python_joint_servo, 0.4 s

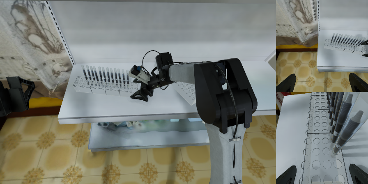R joints 10 133 90 -21 -51 -58, 469 -16 33, 14 81 -57, 99 -17 -1, 92. L joints 19 52 65 -49 14 10, 273 280 310, 82 3 -57, 3 -100 0, 92. Camera 54 1 572, 59 -5 -80, -6 -100 2
right.servo_j([0.169, 2.328, 1.573, -0.371, -0.889, -1.008])
right.gripper.move(0.092)
left.servo_j([0.331, 0.910, 1.133, -0.859, 0.248, 0.180])
left.gripper.move(0.092)

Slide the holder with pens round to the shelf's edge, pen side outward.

right.servo_j([0.167, 2.323, 1.570, -0.366, -0.894, -1.007])
right.gripper.move(0.087)
